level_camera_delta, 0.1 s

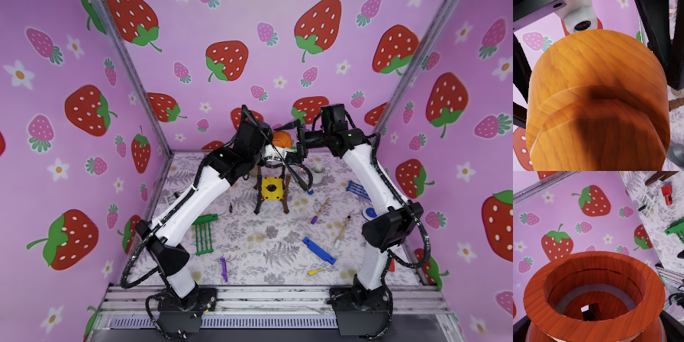R 77 485 527, -93 30 19, 18 85 -49, 93. L 25 474 523, 30 43 85, -21 90 -38, 32. Camera 882, -1 77 64, 100 1 0

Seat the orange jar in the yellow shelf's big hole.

R500500500500500500497 L500500500500500500468
